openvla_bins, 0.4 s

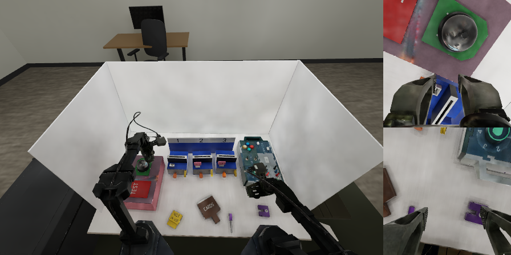R 318 315 807, -2 41 91, 99 -14 9, 66. L -243 182 948, 2 64 76, -42 -69 59, 32. Camera 1010, -3 -69 -72

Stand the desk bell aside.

128 128 128 128 128 128 255 90 138 133 115 143 141 120
